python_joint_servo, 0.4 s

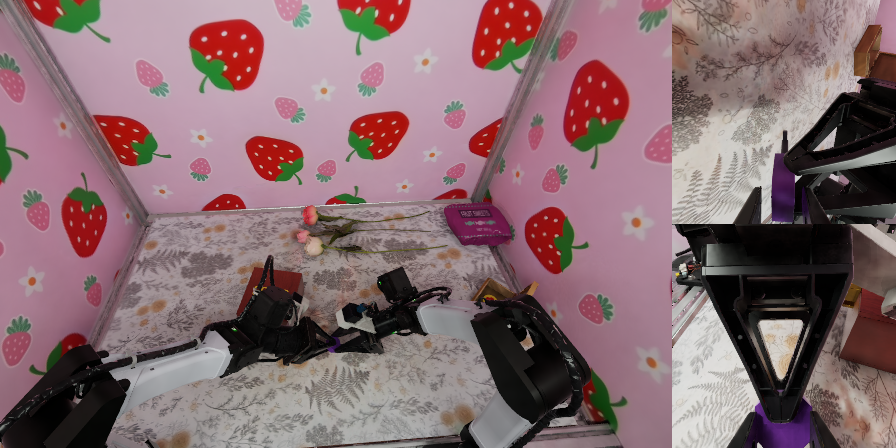R joints 22 96 42 -8 -63 -58, 231 -50 87, -13 91 -40, 99 14 -2, 33. L joints -44 91 44 1 29 -63, 226 -21 90, 11 -78 -62, 9 -61 79, 25. Camera -75 -23 810, 68 -5 -73, -7 -100 0
right.servo_j([0.388, 1.675, 0.739, -0.148, -1.093, -1.011])
right.gripper.move(0.033)
left.servo_j([-0.763, 1.581, 0.770, 0.013, 0.509, -1.105])
left.gripper.move(0.025)

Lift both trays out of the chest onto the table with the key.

right.servo_j([0.388, 1.675, 0.739, -0.150, -1.093, -1.011])
right.gripper.move(0.000)
left.servo_j([-0.781, 1.648, 0.783, 0.088, 0.511, -1.138])
left.gripper.move(0.024)
